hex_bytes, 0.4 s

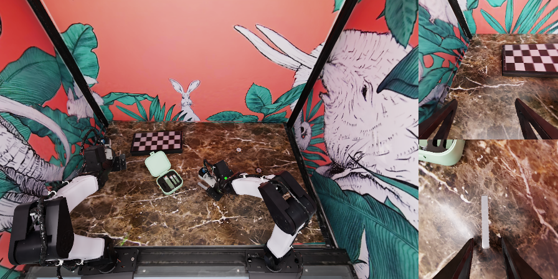R 28 855 392, -36 89 26, 60 1 80, 45. L -432 744 492, -21 61 76, 98 12 18, 91. Camera 869, 1 77 64, 100 -2 0

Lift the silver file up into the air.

800800800800800800AE5800800800800800800000
